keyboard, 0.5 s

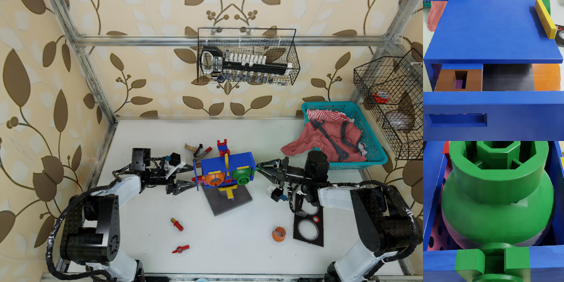R 161 732 472, -94 10 33, -5 -99 16, 16. L -78 736 442, 95 26 16, 17 -1 -99, 62. Camera 893, -1 78 63, 100 2 0

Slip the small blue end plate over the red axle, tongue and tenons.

R> x3 L> d6 w2 x41
